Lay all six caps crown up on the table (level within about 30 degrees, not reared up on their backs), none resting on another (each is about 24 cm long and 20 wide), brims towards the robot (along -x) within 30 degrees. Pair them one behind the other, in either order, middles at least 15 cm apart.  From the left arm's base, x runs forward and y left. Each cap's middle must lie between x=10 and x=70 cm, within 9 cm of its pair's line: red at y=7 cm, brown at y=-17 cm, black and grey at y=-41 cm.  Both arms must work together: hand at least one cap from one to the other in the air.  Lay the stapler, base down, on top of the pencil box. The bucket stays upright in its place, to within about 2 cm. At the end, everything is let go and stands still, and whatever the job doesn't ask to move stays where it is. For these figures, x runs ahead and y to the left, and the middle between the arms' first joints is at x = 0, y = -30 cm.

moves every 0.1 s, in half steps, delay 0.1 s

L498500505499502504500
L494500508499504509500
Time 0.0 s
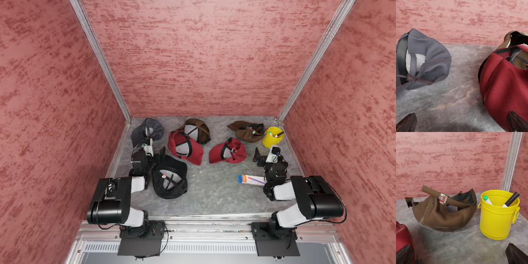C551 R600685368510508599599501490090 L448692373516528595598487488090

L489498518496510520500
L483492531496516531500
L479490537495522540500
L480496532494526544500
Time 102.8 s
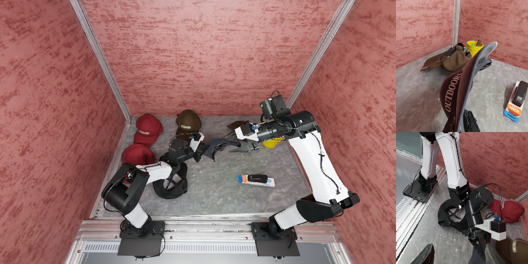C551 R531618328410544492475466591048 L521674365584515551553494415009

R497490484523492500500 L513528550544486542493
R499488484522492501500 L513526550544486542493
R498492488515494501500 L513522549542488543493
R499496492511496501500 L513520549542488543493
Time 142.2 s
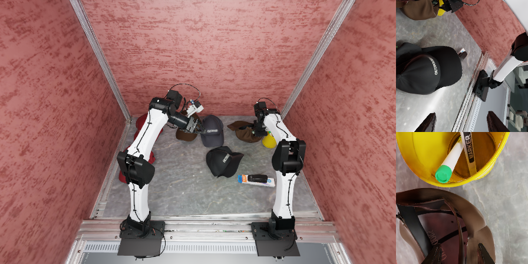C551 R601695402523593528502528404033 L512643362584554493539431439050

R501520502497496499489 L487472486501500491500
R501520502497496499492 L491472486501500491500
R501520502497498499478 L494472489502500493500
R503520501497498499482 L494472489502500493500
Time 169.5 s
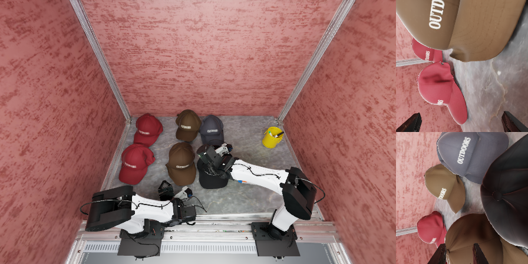C551 R517680364486556582540579453022 L466705320472544585515590459080

R470520572494498502489
R470522574494498502493
R470524574497498503488
R470526574497498503491
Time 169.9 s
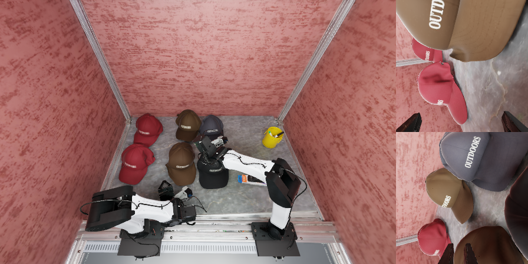C551 R514682378488556582538579451005 L466705320472544585515590459080

R473528575498498505500
R474526577498498507500
R478528577500498506500
R481530579500498506500
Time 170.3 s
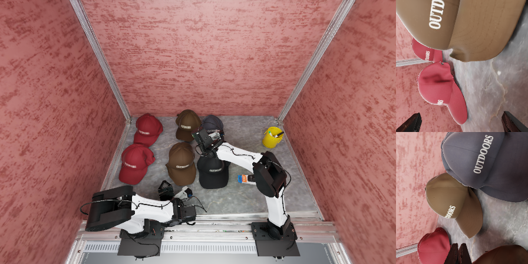C551 R512685391490556582536579450000 L466705320472544585515590459080

R483534578503498508500
R483536578503498508500
R484538577503498508500
R484540577503498508500
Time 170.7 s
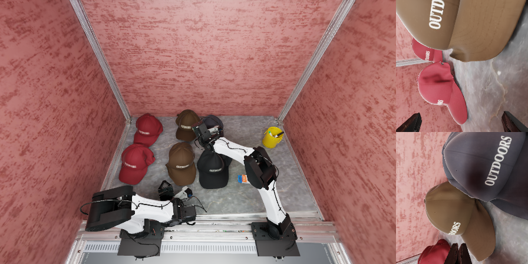C551 R511690405492555583533580450000 L466705320472544585515590459080

R488542574503498509500
R491548571505498507500
R490550563503496508500
R488550557502496506500
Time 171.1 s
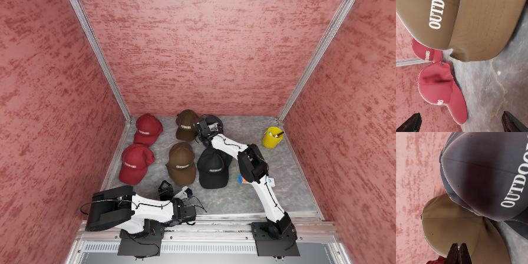C551 R512695416493553584530582451000 L466705320472544585515590459080

R485544543502494506500
R485540535502494506500
R496530520501494504500
R508518512501494504500
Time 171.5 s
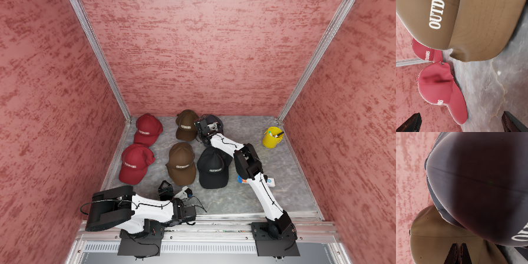C551 R513702424493553585529582451000 L466705320472544585515590459080

R521510505501494504500
R530510500499494504500
R533498497499494504500
R534476499505494507500
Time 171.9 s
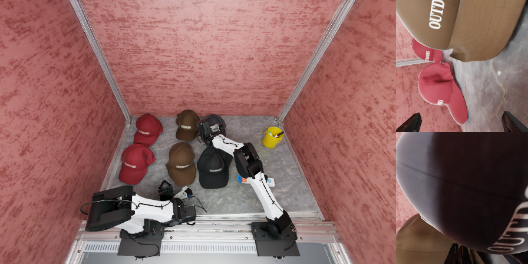C551 R517709425494555583531581449000 L466705320472544585515590459080

R524454502508494510500
R514448504510494511500
R499452504510494509500
R492460501507494508500
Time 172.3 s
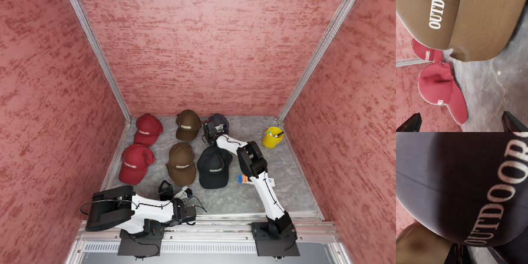C551 R524709425494555583530581449000 L466705320472544585515590459080

R487462492506492506500
R485456486505494507500
R481436475505494509500
R478418467505494509500
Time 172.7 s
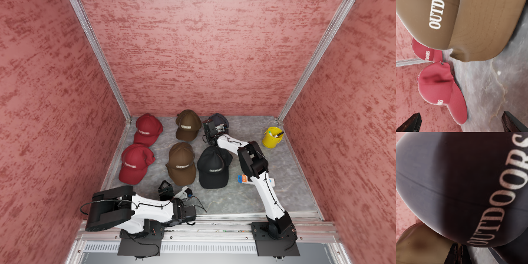C551 R524708425494554584530581450000 L466705320472544585515590459080

R481404458505494507500
R477400451505494507500
R480404448502496506500
R486412448
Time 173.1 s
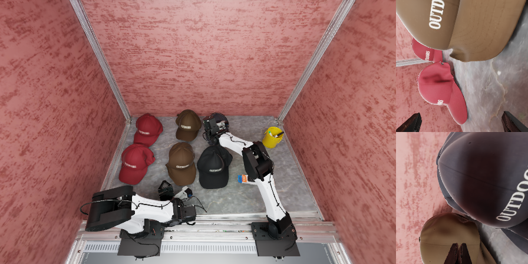C551 R523695422492552585530583452000 L466705320472544585515590459080

R493420449497498503514
R498426450497500503510
R499438454497500503524
R498448456497500503515
